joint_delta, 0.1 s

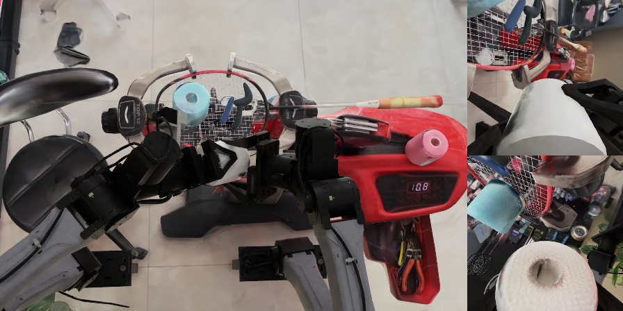R joints 7 50 56 -59 -45 98, 187 -81 1177, 32 76 -57, -87 -1 -49, 80. L joints -50 60 58 -33 15 -72, 182 -51 1188, 32 -76 -57, 7 -58 81, 92. Camera -3 2 1932, 26 -12 -96, -3 -99 11

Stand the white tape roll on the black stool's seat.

R500500500500500500483 L499500503501501501500
